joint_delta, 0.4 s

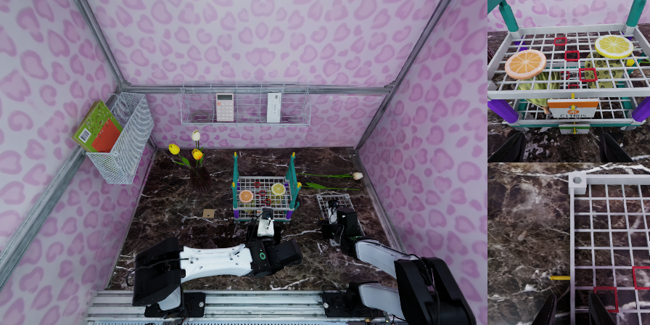R joints 4 74 17 8 1 2, 288 -284 24, 64 3 -76, 5 -100 0, 28. L joints -75 95 61 -28 -62 -54, 234 3 165, 90 2 -43, -2 -100 -8, 63. Camera -81 59 886, 63 1 -77, 0 -100 -1

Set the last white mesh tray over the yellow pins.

R498509493512499498501 L545379515327617579501
